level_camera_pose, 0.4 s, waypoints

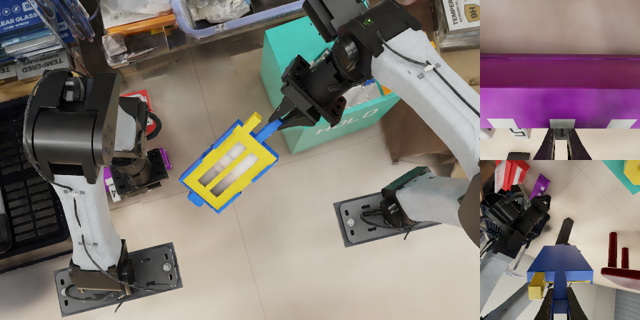R 59 816 201, -60 72 -36, 73 31 -60, 14. L -188 1125 140, 7 98 -19, 93 0 36, 14. Camera 1157, 0 99 17, 100 0 0
R515704300440572464573531440014 L453781285507598481593500536014

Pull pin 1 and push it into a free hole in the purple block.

R515704300440571465573532440000 L453782286507598482593500536026
